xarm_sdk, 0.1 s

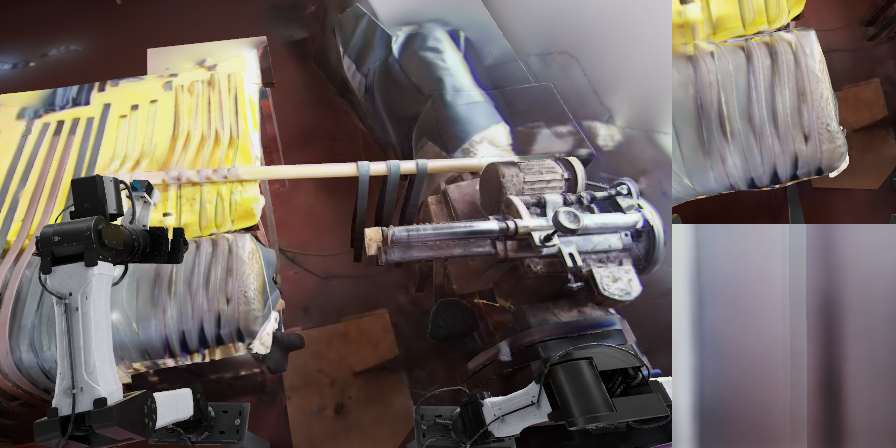R 70 -614 -28, 22 -40 -89, -97 -13 -18, 79. L 277 332 314, 48 -1 -88, -1 -100 0, 95. Camera -104 -37 974, 55 3 -83, 2 -100 -2
right.set_servo_cartesian([70.4, -613.7, -28.5, -168.2, -24.8, -87.5])
right.set_gripper_position(708)
left.set_servo_cartesian([277.1, 332.0, 313.7, 179.7, -28.7, -0.4])
left.set_gripper_position(850)

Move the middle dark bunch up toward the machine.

right.set_servo_cartesian([76.3, -625.9, -32.4, -167.7, -26.1, -88.2])
right.set_gripper_position(679)
left.set_servo_cartesian([277.1, 331.9, 313.8, 179.7, -28.7, -0.4])
